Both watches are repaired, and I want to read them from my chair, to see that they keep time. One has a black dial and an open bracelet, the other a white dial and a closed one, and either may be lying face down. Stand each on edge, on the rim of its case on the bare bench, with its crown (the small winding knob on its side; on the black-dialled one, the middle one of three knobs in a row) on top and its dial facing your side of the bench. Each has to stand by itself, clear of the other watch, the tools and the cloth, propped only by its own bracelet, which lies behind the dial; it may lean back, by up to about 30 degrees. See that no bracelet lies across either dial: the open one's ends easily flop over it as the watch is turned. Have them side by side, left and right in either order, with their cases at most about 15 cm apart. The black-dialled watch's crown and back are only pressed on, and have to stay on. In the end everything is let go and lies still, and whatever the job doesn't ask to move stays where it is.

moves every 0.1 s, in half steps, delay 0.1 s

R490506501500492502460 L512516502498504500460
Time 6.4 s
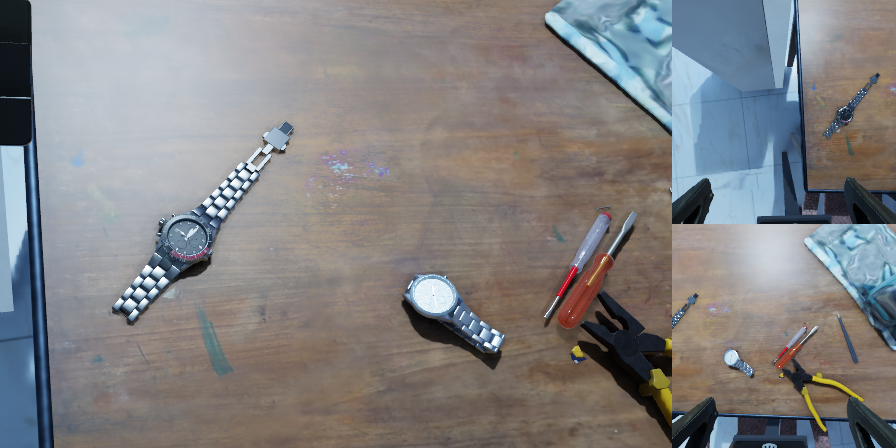C558 R614599336493589546599501514093 L479600319497588547599497513094

R482510500503484504460 L525534503496508501460
R470518502503474506466 L541554505496514501469
R458518502507466509486 L549558505498516502490
R452510505510464511493 L547550508503516504495
R448508505512460513500 L546550512505516505500
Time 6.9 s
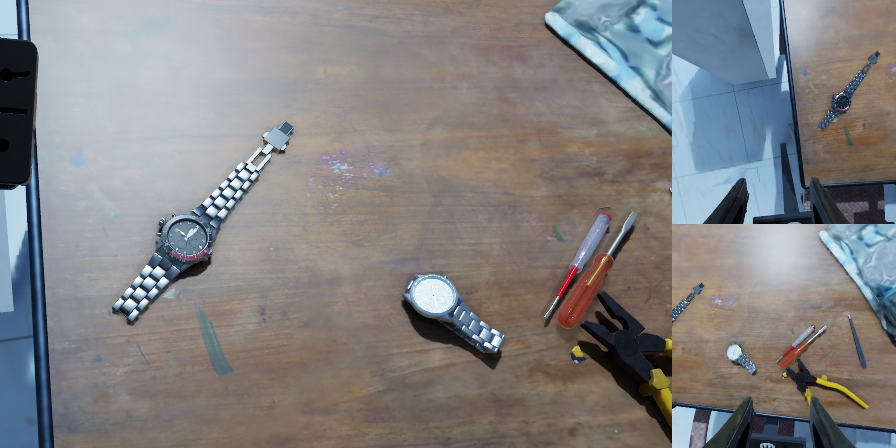C558 R611604336487589543597504523041 L486611318502591541600496504045

R448506505512458513500 L544552514505516505500
R448510505512458513500 L542552512503516504500
R446508503512458513500 L542554514503516504500
R446508503514458512500 L542556514503518504500
R448506503514458512500 L544554514503518504500
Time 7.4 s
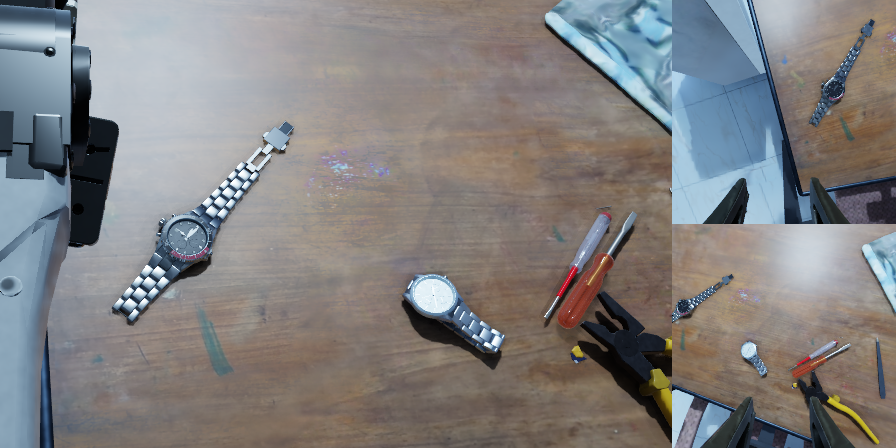C558 R604608337473587540590508543041 L496625319505593536600498491045

R448508501512458515500 L542556514503520504500
R446508501512458515500 L541558517503522504500
R446510501510458515500 L540560515501522504500
R444512502510458515500 L541566517497526505500
R444514504510456515500 L541572517494530503500
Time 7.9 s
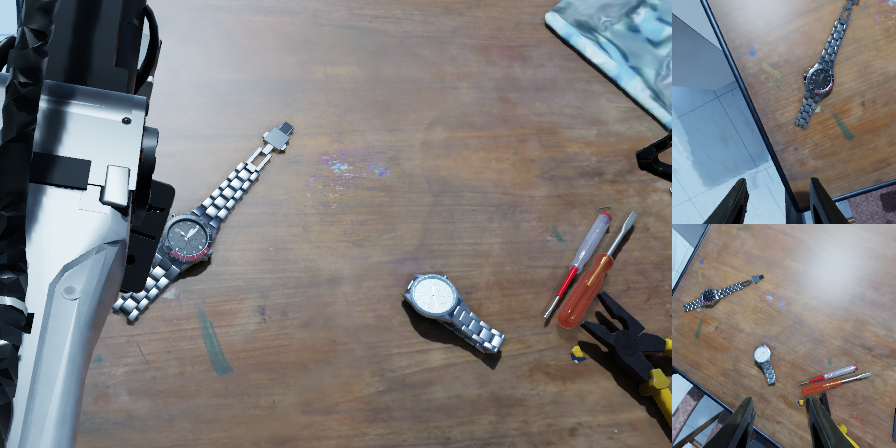C558 R596611337459584536577511562041 L505639319509594532597499477045

R448516501508458515500 L536568515494530503500
R444518502508456515500 L534572512494534503500
R439520500508454517500 L536572511494538503500
R447516499506460515500 L530558510496534501500
R447516499506458515500 L527562508496530501500
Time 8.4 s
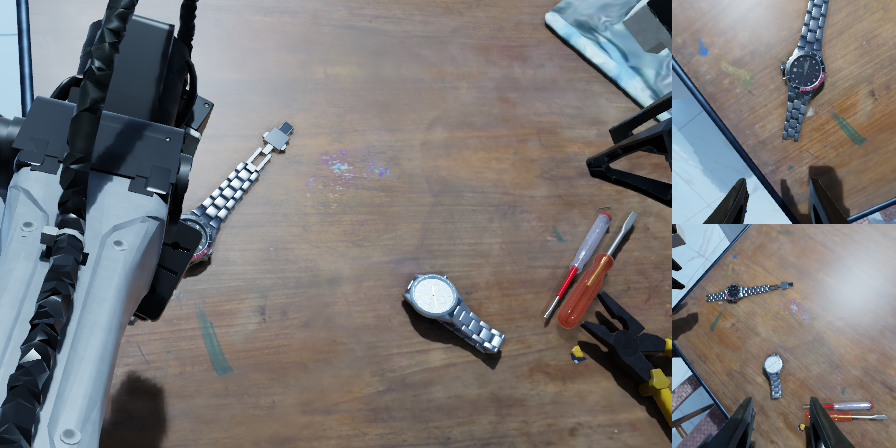C558 R588615337447580527560513579041 L510654321511597523591500459045

R447516499506456517500 L525568509498528498500
R451514497506462515500 L523562505498522498500
R447518495506458517500 L518540502498516498500
R440520492507452519500 L515512506501510496500
R432524493507446521500 L513498506503508495500
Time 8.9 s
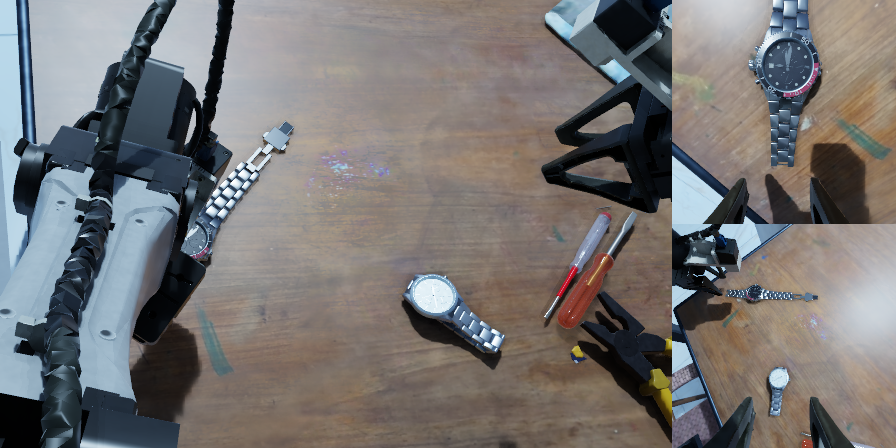C558 R581620338438576516540513591041 L513665321512597519586500448045

R430526493505444522500 L510500501499506496500
R430522491507444521500 L510500497
R432516493509444523500 L507502495
R433510495509444523500 L507502495
R433506495509444525500 L506502497
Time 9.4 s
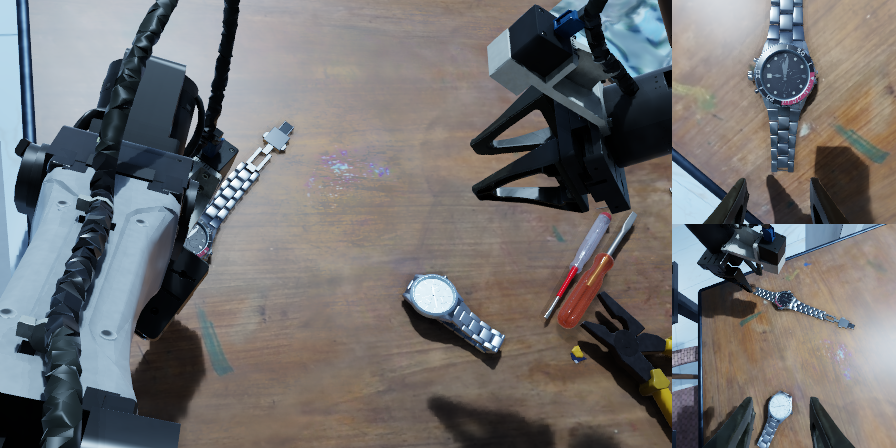C558 R569628338430571495507513599041 L513665322513597520584499447045

R434510491507444523500 L504500497
R435510485505444524500
R455500482501460520500
R459498481500464518500
R463496481498466518500
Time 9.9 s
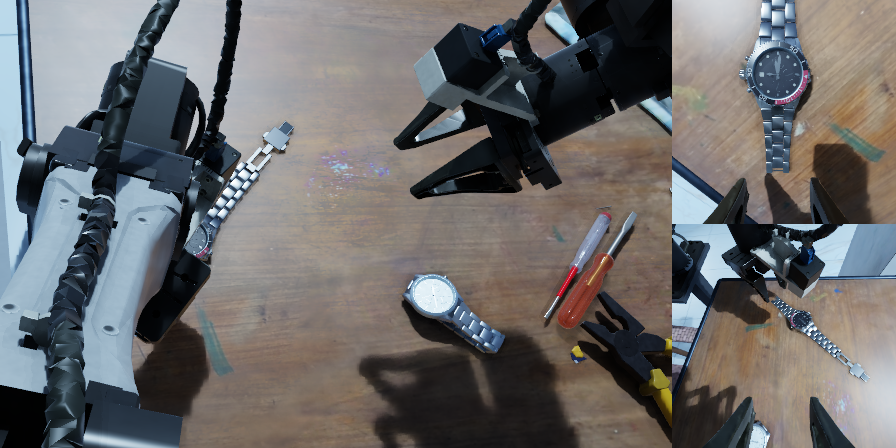C558 R559634339429567477474506596041 L514665321514597518584498446045

R462498485496466517500 L500496502
R469500482494476513500 L501496504
R477498479491480511500 L501496504
R479492481491482511500 L499498504
R475492483491482511500
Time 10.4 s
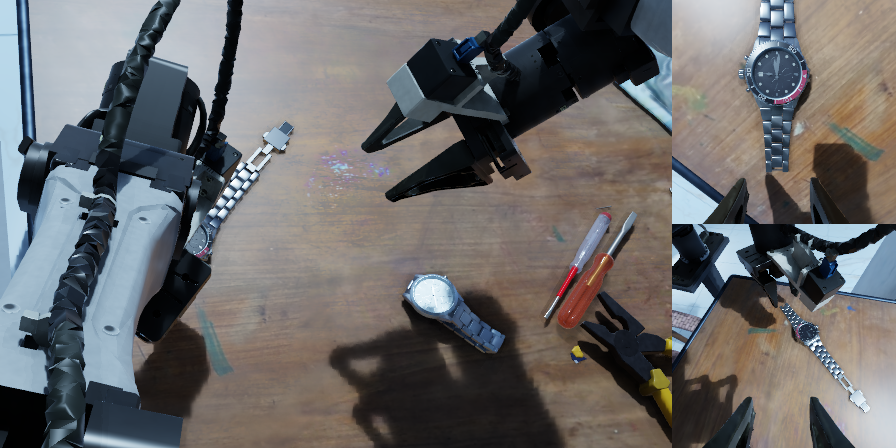C558 R554636339431564467458501591041 L514665321514597518584498446045

R475496483489482512500
R477496481489484510500
R479496481489484510500
R481494482489488510500
R487490482487492508500
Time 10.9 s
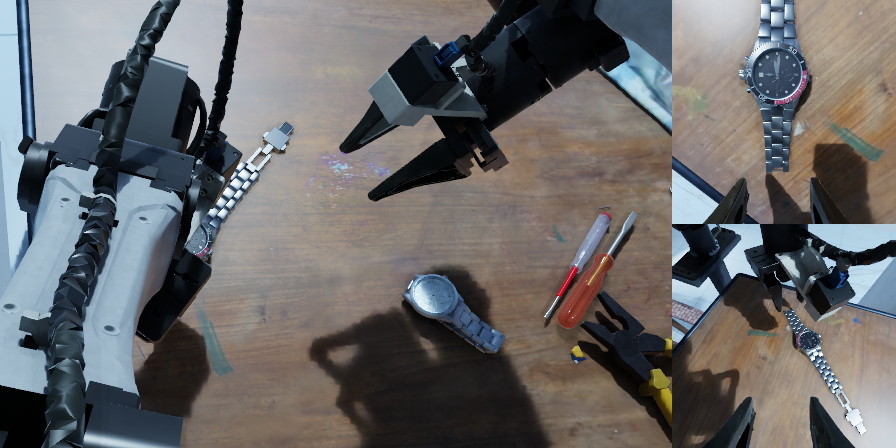C558 R551638339433563461449498586041 L514665321514597518584498446045

R492488483487496506500
R492486483487498506500
R492486483487498506500
R492488483487500506500
R494490487486500504500
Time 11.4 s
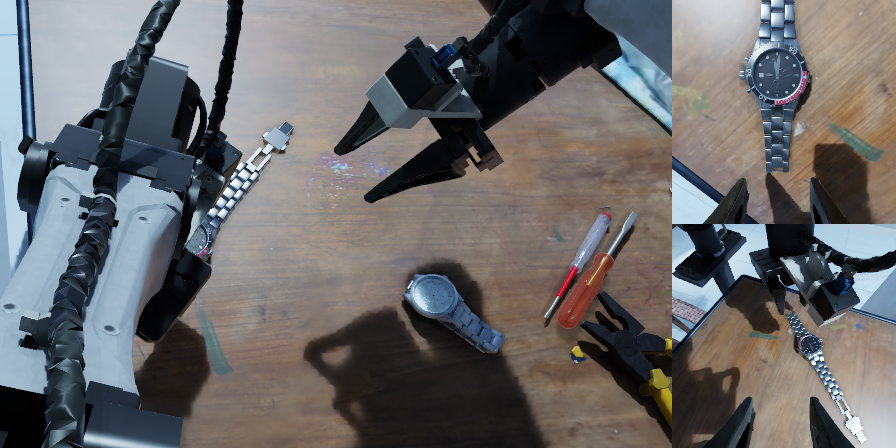C558 R550638339433562459446498584041 L514665321514597519584498446045

R497492490490500501500
R499496494494500501500
R499498496
hold
hold
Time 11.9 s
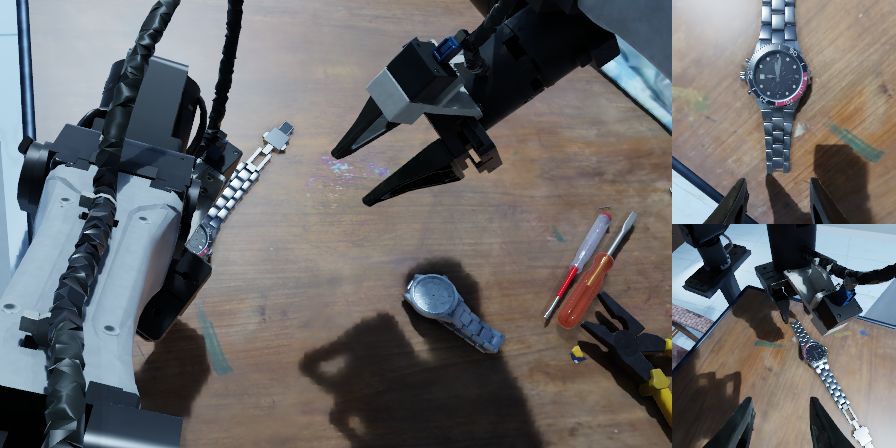C558 R549636337432558456446501584041 L514665322514597519584498446045

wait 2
L502506502
L503514504
L500526502
L498532498500502500500
L497536490
L496530488
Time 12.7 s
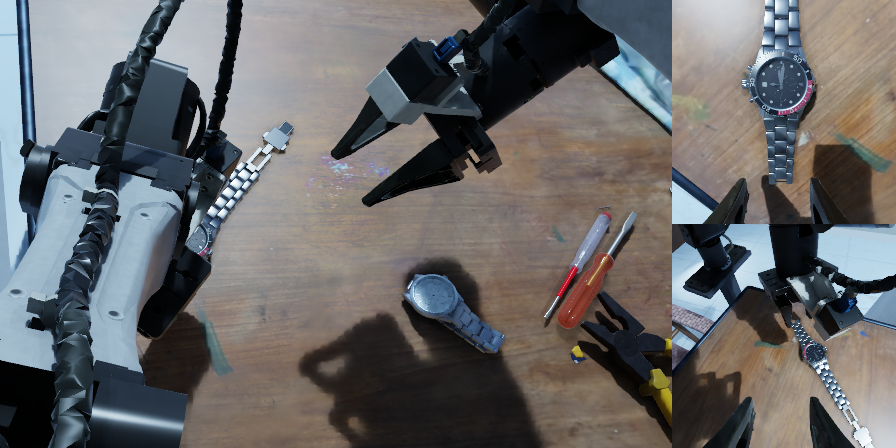C558 R549636337432558456446502584041 L514667323515597520584499445045

L496526488
L497524490
L494526487
L494528483
L492528483
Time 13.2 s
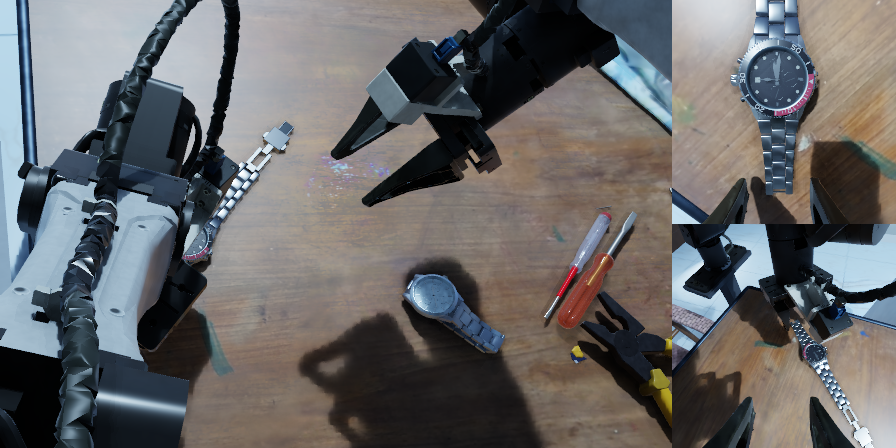C558 R549636337432558456446502584041 L514670322515597521583499444045

L494522485
L494518489
L497512490
L497512490
L496514488
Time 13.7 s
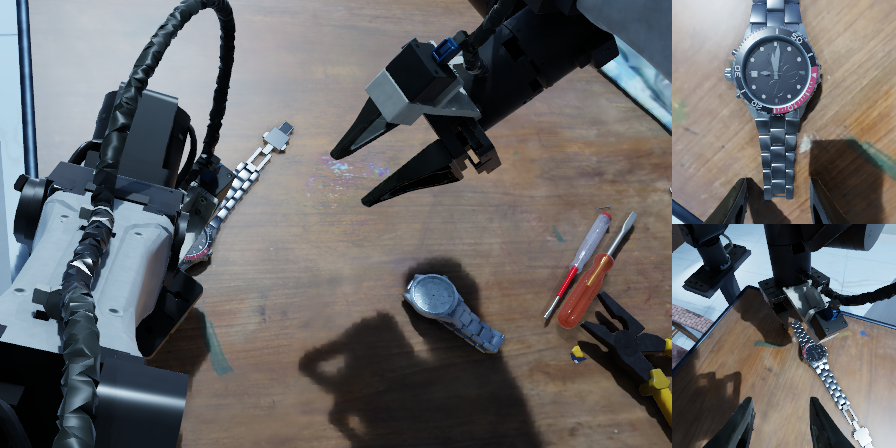C558 R549637337432558456446501584041 L514672322515597521583500444045

L496514486
L496514486
L496512486
L496512486
L496512486
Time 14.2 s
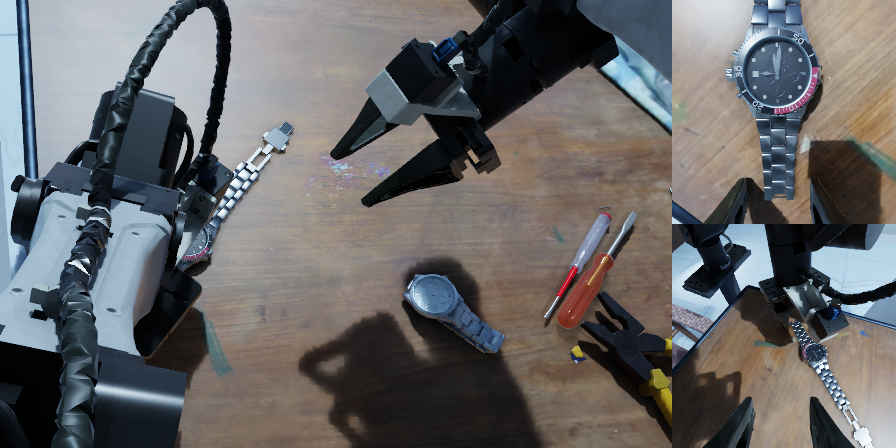C558 R549637337432558456446501584041 L514672322515597521583499444045

R500498500 L497510494494502503464
R498498502 L500506500494502503464
R493496505502498502500 L500506500494500503481
R489496508504496501500 L500506498494500503490
R485494512504496501500 L499506496496500503490
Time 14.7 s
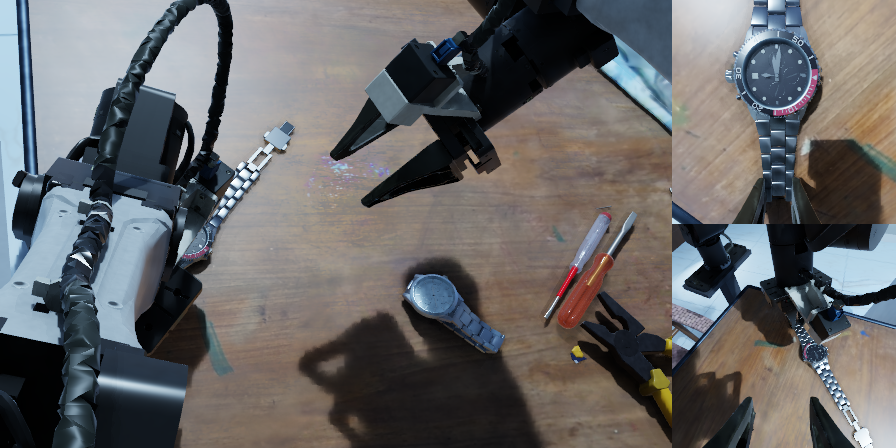C558 R549637337432559456446501584041 L514672322515597521583499444020

R484494514506496501500 L499506496496500503490
R486500514504496501500 L502488502
R487506512 L507468509
R485510512500496500500 L508458511504512512490
R484508512500494500500 L508450513513524518490
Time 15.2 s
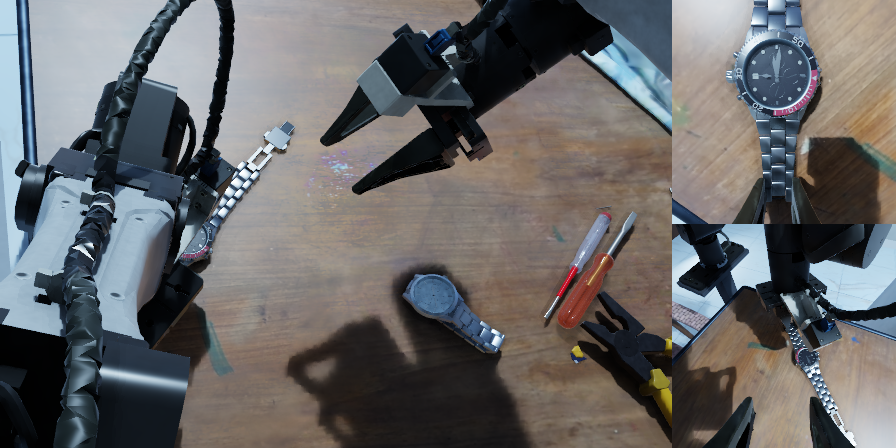C558 R546635339432560457444496583041 L514671323515597519583498444020

R483508510 L508450511519532524490
R483506508500494500500 L505442509524536527490
R484508504500494500500 L504436514526538529490
R484508504 L502436514528540530490
R482510502498494500500 L500440512528540530490
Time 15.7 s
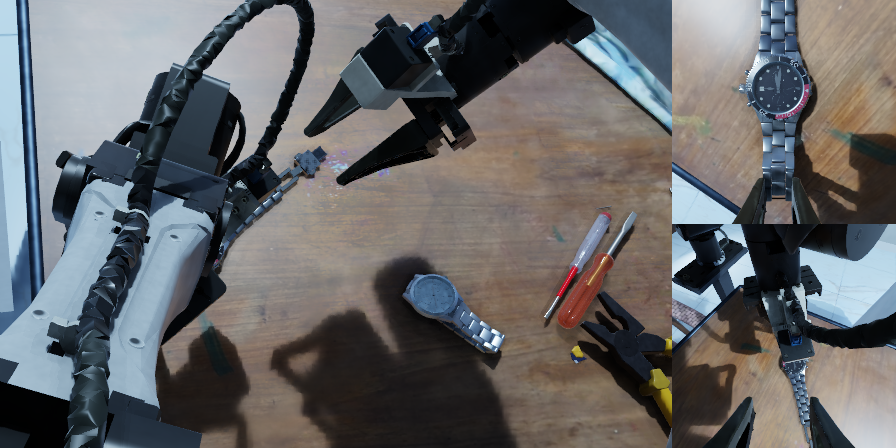C558 R543634340433560456442494581041 L516665323506597525569514429020

R482510502498494500500 L500440512528540530490
R482512500498494500500 L497442508528538530490
R484510498496494499500 L497444505526538531490
R484510498496494499500 L494448501526538531490
R484512498496494499500 L494450499526538531490
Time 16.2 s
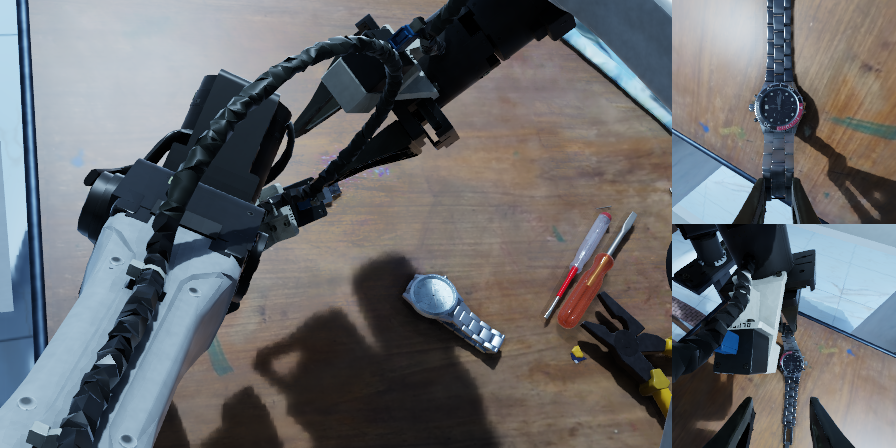C558 R540635339434560454439493579041 L517657325499592538545534418020

R487514494494496499500 L494450497529538532490
R487514494494496499500 L496448499529540532490
R487514494494496497500 L498448500530538530490
R487516492494496497500 L496446503530538530490
R489516491494496497500 L496446501532538530490
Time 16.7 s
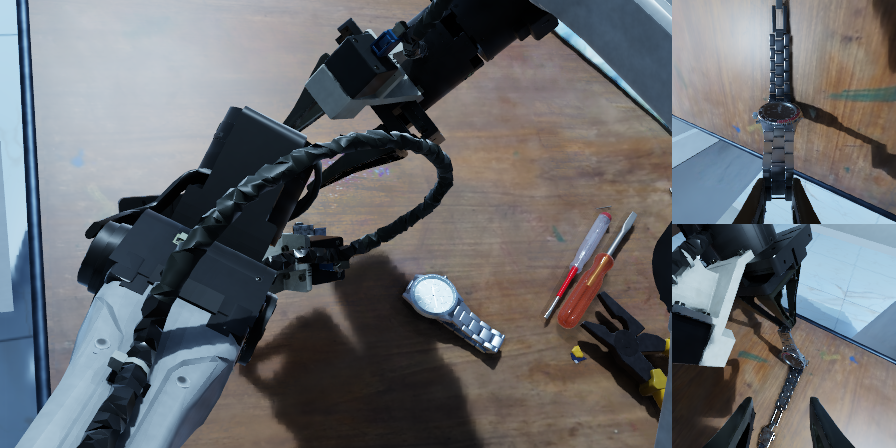C558 R537635337436560452436493577041 L516651322494587549516550415020

R489516491494496497500 L498442500534538528490
R491516491492496497500 L498442500534538528490
R490518489491498495500 L500440500534538528490
R492520489489498495500 L500442498534538528490
R492518487489498495500 L499442496534538528490
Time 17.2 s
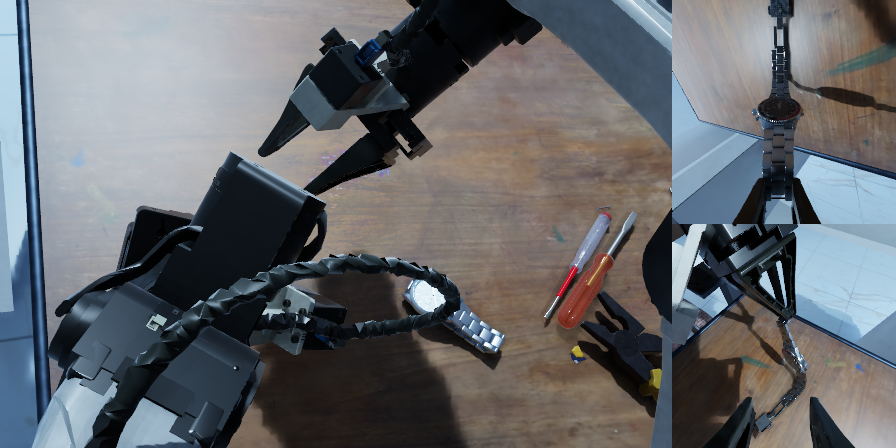C558 R536636335438560450434494575041 L516645319495579562486560422020

R494520487489498495500 L499444496534536526490
R496522486489498495500 L500446498531532522490
R496522488489500493500 L502450500529528518490
R497520492489500495500 L503458506524518511490
R497518494489500495500 L505462505521516509490
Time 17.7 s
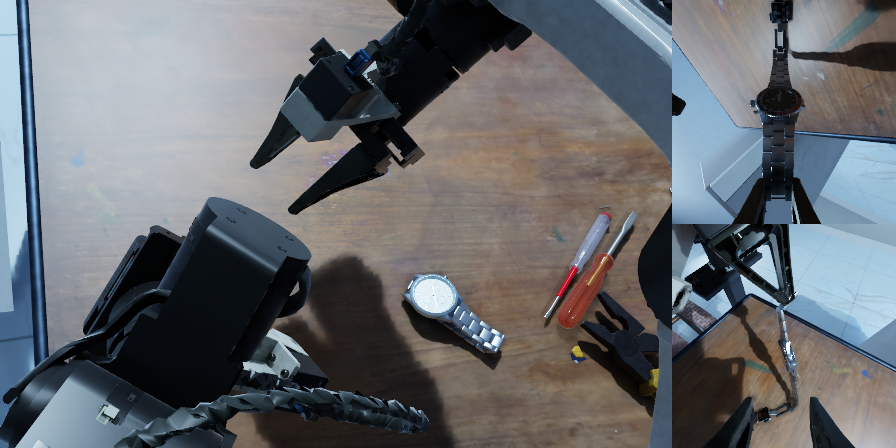C558 R534637333439560448433496574041 L514640316498571571460565435020

R499518492489500495500 L505462503521516507490
R499520492489500495500 L504458499523518509490
R497520490489500495500 L506456497525520507490
R499518490489500495500 L506460501523516505490
R499516494489500495500 L509468505518510500490
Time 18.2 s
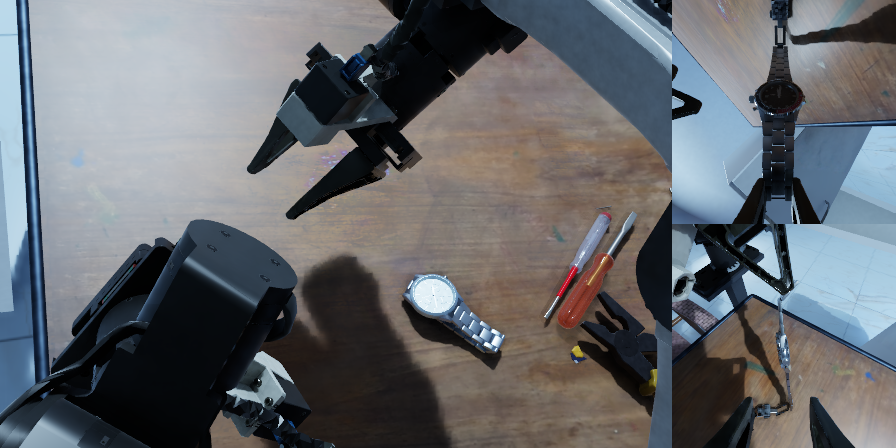C558 R534637332440560447432497573041 L514638315500566575449564443020

R499516496491502495500 L509470509516506498490
R499516496491502495500 L509472509513502494490
R499516496491502495500 L509472509513502494490
R498514498492502497500 L509472509513502492490
R500510498494500497500 L507474509513500492490
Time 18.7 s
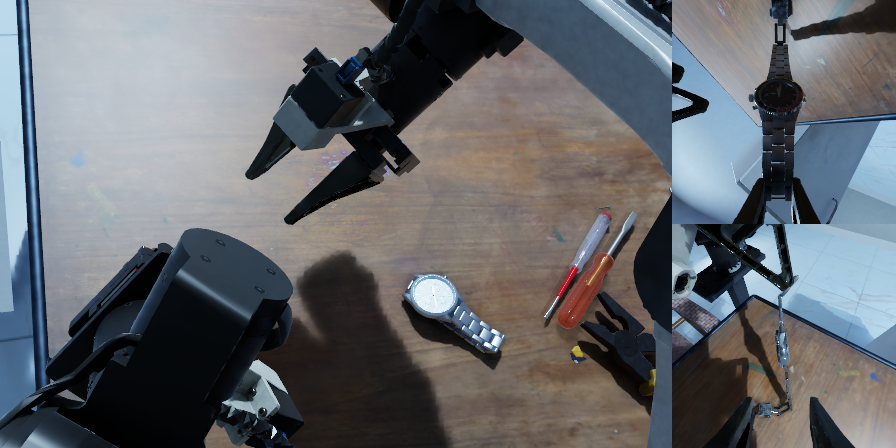C558 R534639332440559446432499574041 L514637315501565576445564446020

R500504498 L507478509511500494490
L505488505507500495490
R498492500 L503496504
R498492500
R498494502
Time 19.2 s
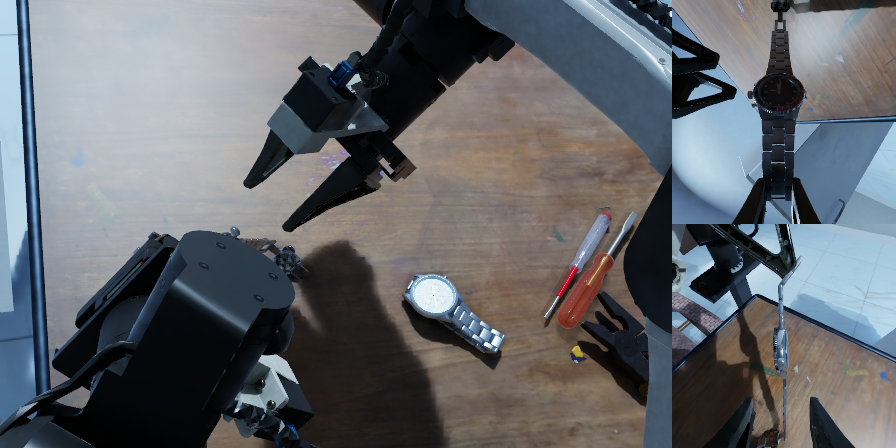C558 R534640331442559444432503574041 L515634316503560580447568450020

R499494504
R499494504
R498496502
hold
hold
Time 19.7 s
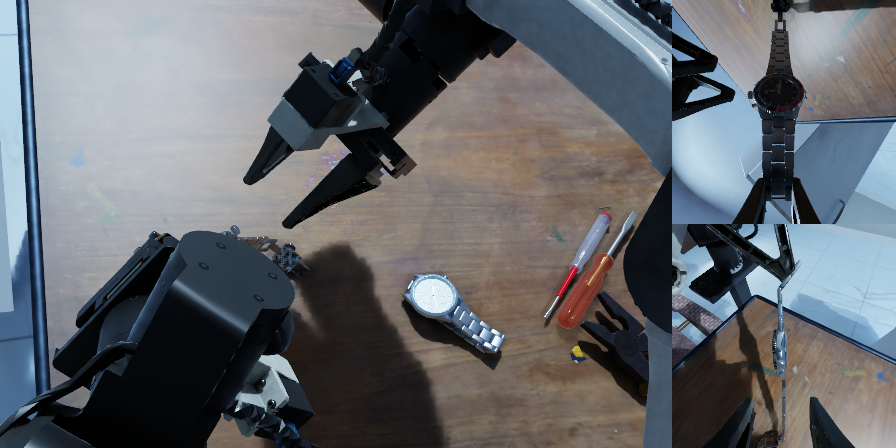C558 R534640332441559444432502573041 L515634316503560580447569450020

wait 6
R491506493
R482510486
R470520474
R465522468
R466516472
R474498489507504505500
R477490497509506509500
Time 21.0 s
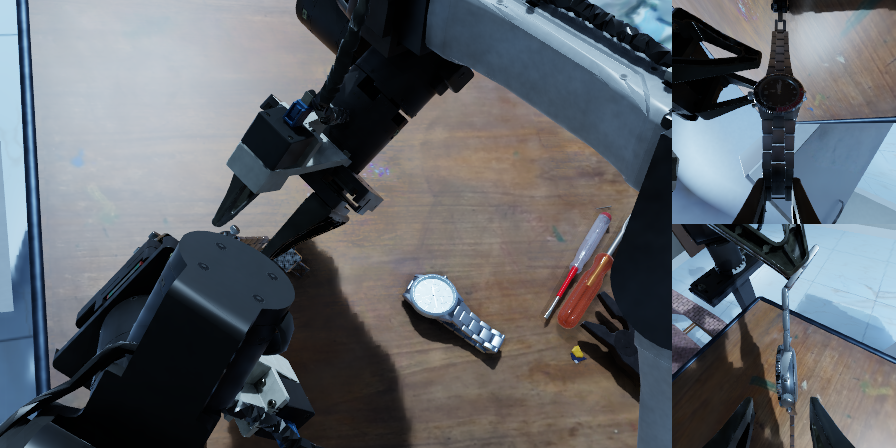C558 R529646325444559441431507572041 L515634316503560580447569450020

R481488496509506509500
R483492492507504507500
R481492491507502505500
R481492493505502505500
R483492492505502505500
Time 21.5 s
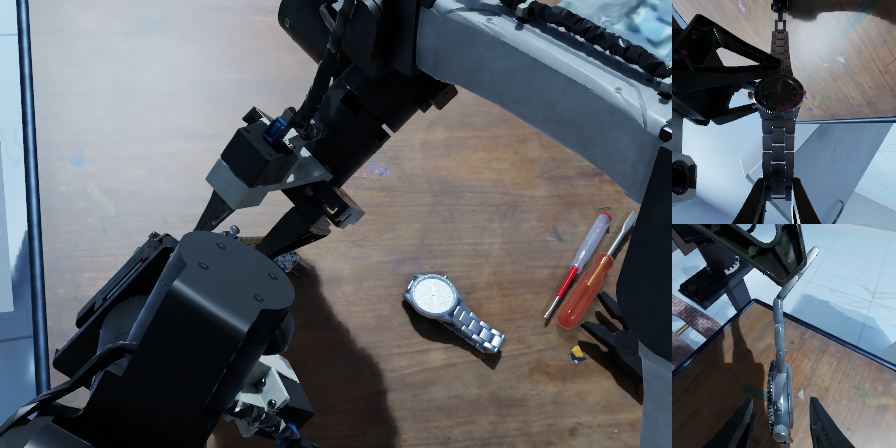C558 R526648324443559443432505573041 L515634316503560580447569450020

R485492492505504505500
R489490493505504505500
R492486497505502505500
R492480503507502507500
R494478503507502507500
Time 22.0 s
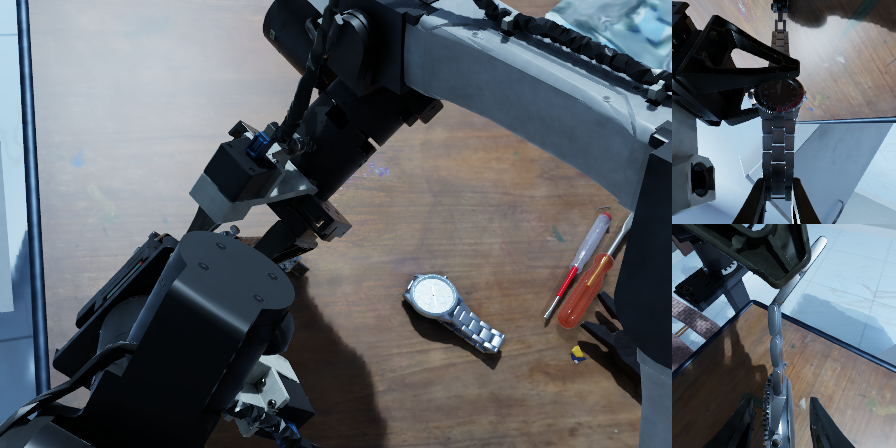C558 R525650322443559443432505573041 L515634316503560580447569450020

R494478503507502507500
R496478503505502507500
R496482501505502505500
R498490500
hold
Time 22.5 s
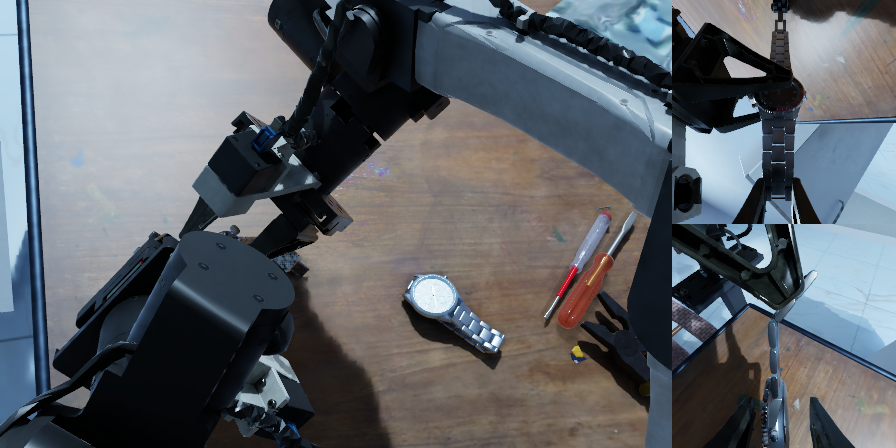C558 R524647323441559445432501574041 L515634316503560580447569450020

hold
R502504498
hold
hold
hold
